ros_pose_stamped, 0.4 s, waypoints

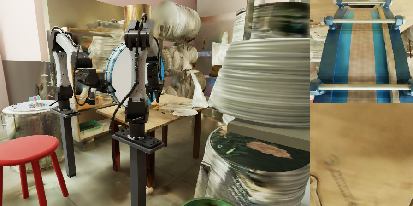R 289 -144 104, 16 5 -99, 26 -96 -1, 34. L 143 51 160, 89 -4 -45, 8 99 7, 71. Camera -487 -828 325, 73 64 -22, 66 -75 0
right_pose: {position: {x: 0.2894, y: -0.1438, z: 0.1037}, orientation: {x: -0.988, y: -0.133, z: -0.083, w: 0.014}}
right_gripper: {position: 0.0340}
left_pose: {position: {x: 0.1432, y: 0.0514, z: 0.1596}, orientation: {x: 0.052, y: 0.850, z: 0.007, w: 0.524}}
left_gripper: {position: 0.0706}

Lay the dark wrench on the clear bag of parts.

right_pose: {position: {x: 0.2215, y: -0.1362, z: 0.1006}, orientation: {x: -0.971, y: -0.234, z: -0.035, w: 0.033}}
right_gripper: {position: 0.0348}
left_pose: {position: {x: 0.1432, y: 0.0514, z: 0.1596}, orientation: {x: 0.053, y: 0.850, z: 0.006, w: 0.524}}
left_gripper: {position: 0.0298}
